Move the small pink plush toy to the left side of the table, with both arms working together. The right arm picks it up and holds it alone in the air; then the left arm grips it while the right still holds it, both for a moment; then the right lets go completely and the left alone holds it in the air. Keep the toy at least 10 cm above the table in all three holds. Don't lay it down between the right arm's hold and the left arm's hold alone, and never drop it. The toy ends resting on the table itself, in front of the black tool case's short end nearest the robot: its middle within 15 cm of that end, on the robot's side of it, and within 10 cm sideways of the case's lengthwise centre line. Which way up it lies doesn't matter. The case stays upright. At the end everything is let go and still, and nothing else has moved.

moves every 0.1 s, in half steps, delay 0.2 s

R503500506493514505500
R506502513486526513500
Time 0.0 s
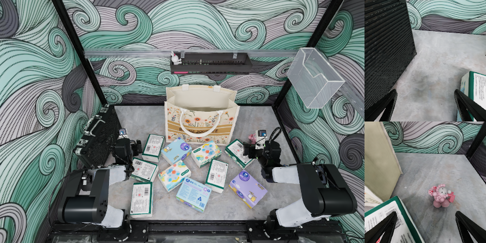C550 R595694381500545589600497502094 L431691379476547585597504525094

R510498519481538517500
R514492524479546520500
R521500519475550520500
R523508513470552520500
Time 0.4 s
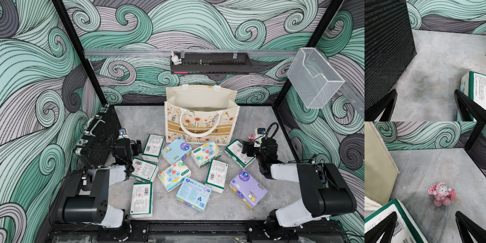C550 R595694383506551586600501492094 L431691379476547585597504525094

R523518508467554521500
R521524503466554520500
R522524501466554520500
R523520500466554520500
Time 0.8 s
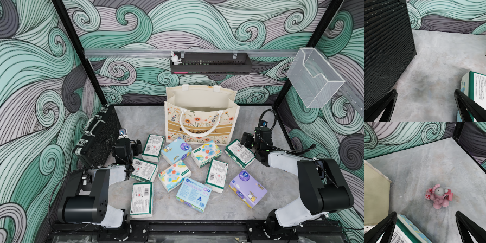C550 R596692388518561577595509470094 L431691379476547585597504525094

R522518499467554518500
R518516497467554518500
R516518493465554517500
R517518491463552516500
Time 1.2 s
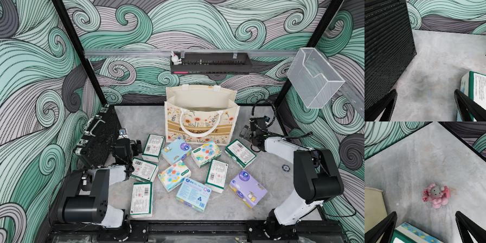C550 R598693392527574562584514447094 L431691379476547585597504525094

R516518488464552514500
R517516487463552513500
R517516478471540506500
R517514478471538506500
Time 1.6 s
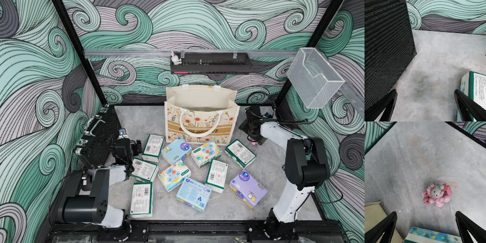C550 R599694396531584545568513428094 L431691379476547585597504525094

R519514474470540508500
R517508487475536507500
R517508487474538508500
R514512480469538510500
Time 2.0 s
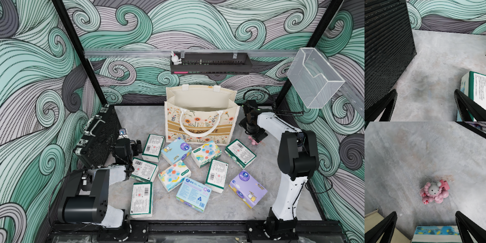C550 R599694397533590530554509416094 L431691379476547585597504525094

R512510484472534509500
R510512474476524505500
R509512464480514502500
R506508469486508501500
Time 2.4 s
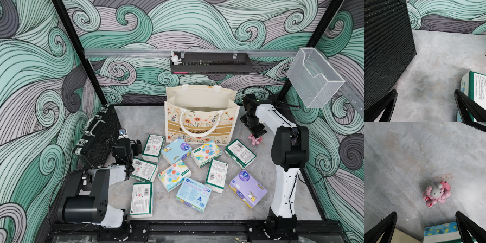C550 R601694400532593518540505408094 L431691379476547585597504525094

R506506481488506500500
R507506483491504499500
R508504486492504498500
R506506490494502499500
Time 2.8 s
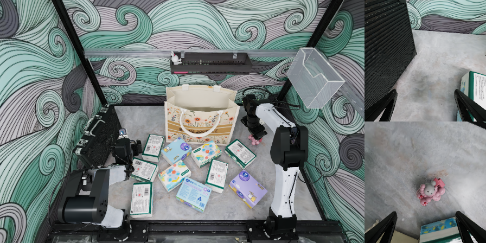C550 R601695397532594513536501407094 L431691379476547585597504525094

R504506493
R504504498
hold
hold
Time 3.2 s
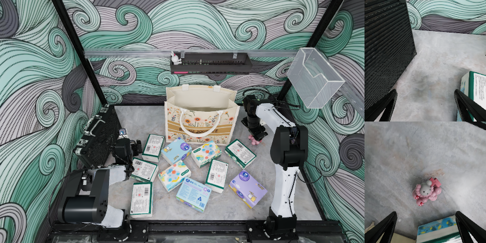C550 R601696395532594510535498406094 L431691379476547585597504525094

hold
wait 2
R511524504
R521544507
R521552507
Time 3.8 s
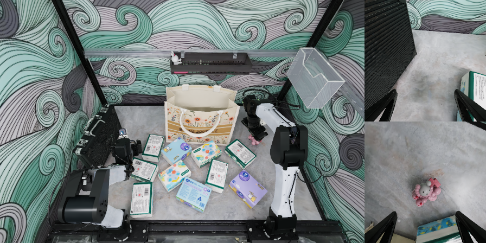C550 R602696395532594510535498406094 L431691379476547585597504525094

R520560505
R515552506
R512544507
R512538507
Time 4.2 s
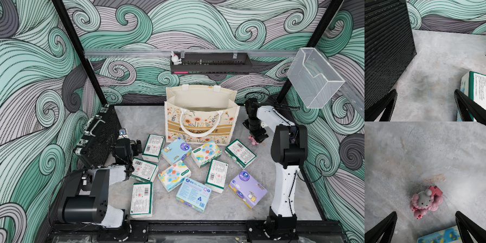C550 R605702396532594509533497406094 L431691379476547585597504525094

R511536504
R508532502
R507530500
R505530499
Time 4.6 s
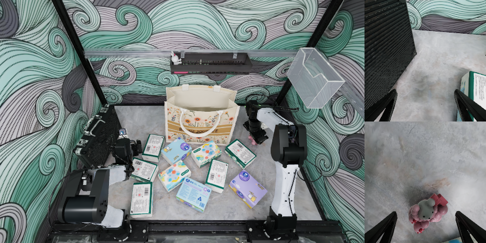C550 R607706398532594510534498406094 L431691379476547585597504525094

R505530499
R504528498
R502522497498498499495
R500518496498498499495
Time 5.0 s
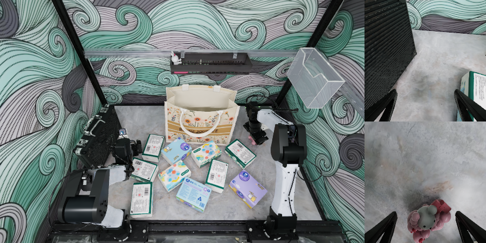C550 R608709398532594510534499406094 L431691379476547585597504525094

R500516493498498499492
R500514493498498499492
R500514493498498499492
R500508496498498499492
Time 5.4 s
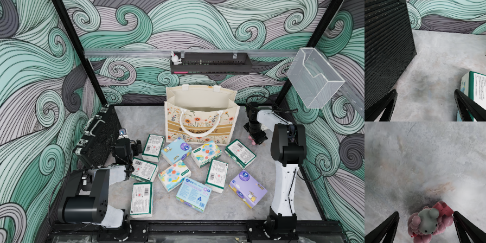C550 R608710398532594511534499406085 L431691379476547585597504525094

R500504500500498500492
R500502500500498500492
R500502500500498500492
R501500498500500500492
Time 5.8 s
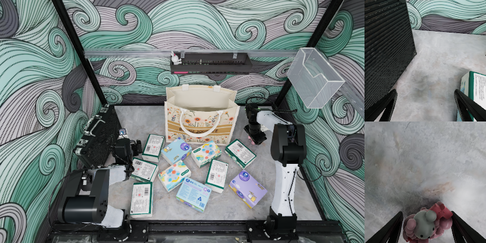C550 R608712398532594510534498406073 L431691379476547585597504525094

R500498500500500500492
R500498500500500500492
R500498500500500500492
R500498500500500500495
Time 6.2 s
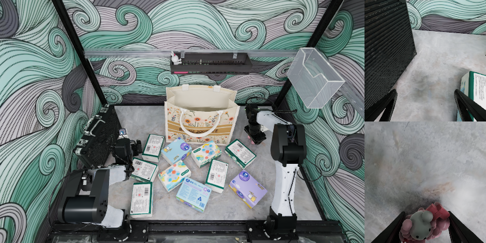C550 R608712398532594510535498406066 L431691379476547585597504525094

R500498500500500500495
R500498500500500500506
hold
hold
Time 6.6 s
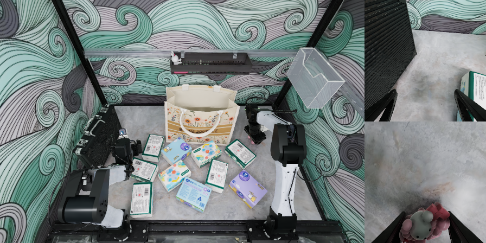C550 R608712398532594510535498406065 L431691379476547585597504525094

hold
R494474494502498501500 L515486495503508499500
R488452489502496504500 L527472490504516498500
R471416470511486513500 L549448482507528495500
R455382454518476524500 L567432479509538496500
R437358445528468532500 L581432475509544496500
R425354457535464539500 L585442473505548496500
R416374457534462540500 L585448473502548497500
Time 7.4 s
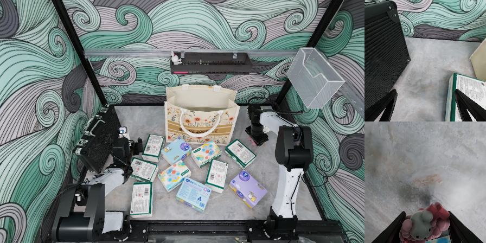C550 R606704391527596512540501408065 L437681377488541590599500514094

R409392454532460541500 L585444473503550495500
R401400452530458540500 L587432474507550495500
R394398451532456541500 L586422475510550494500
R389394452533456542500 L588418472510550494500
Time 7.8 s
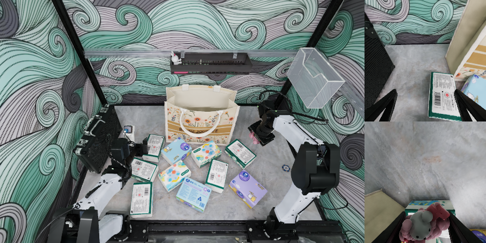C550 R597685381507595529551522417065 L449673373509538592600497491094

R387394451533456542500 L589418470510550494500
R383396451531456543500 L586418466512550495500
R381398450531456543500 L584420463512550495500
R378402451529456542500 L581420459512550495500
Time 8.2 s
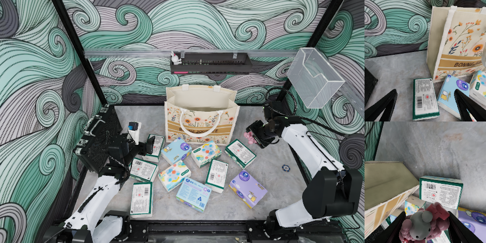C550 R583671373484589542560543432065 L461661370531532589595495469094

R379404449529456542500 L582418457512550495500
R378402455531456543500 L581416454512550495500
R376398459532458544500 L579416451513550494500
R376394463534458545500 L576416447515550495500
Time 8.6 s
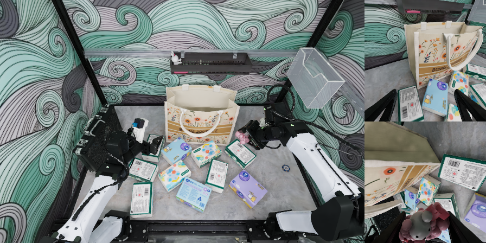C550 R568659366461579547562560450065 L473650365552526581585494447094

R375390465534460545500 L576416444515550495500
R376388468535460548500 L576414440515550495500
R376386471535460548500 L574414439516550493500
R376382471535460548500 L571418437515550495500
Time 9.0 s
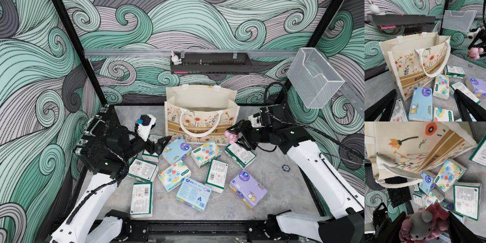C550 R551648360440565546559575470065 L484638358570519568570495429094

R377376469537460549500 L570422439513548494500
R381372466537460549500 L568424438513548494500
R386368465538460550500 L565424438513548494500
R406380467534466545500 L555434448512540495500
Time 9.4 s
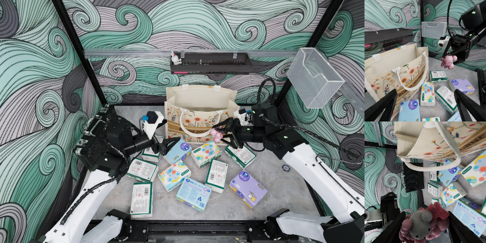C550 R533637355422548540548587488065 L495626350585512551551498414094

R423388470531470538500 L545444457511534497500
R453408478524478530500 L527464469508522498500
R470424483519484523500 L513480482505514499500
R482434487517488519500 L504488489503508499500
